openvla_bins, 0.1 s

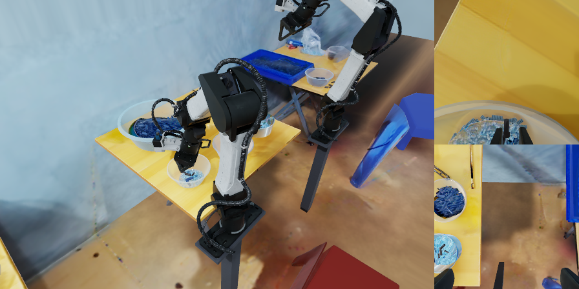R 279 -436 1106, -37 47 80, 66 -47 59, 94. L -116 75 935, -29 69 66, 18 -64 75, 14. Camera 676, 0 -78 -62

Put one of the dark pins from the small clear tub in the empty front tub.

128 128 128 128 128 128 255 128 130 129 126 129 127 36
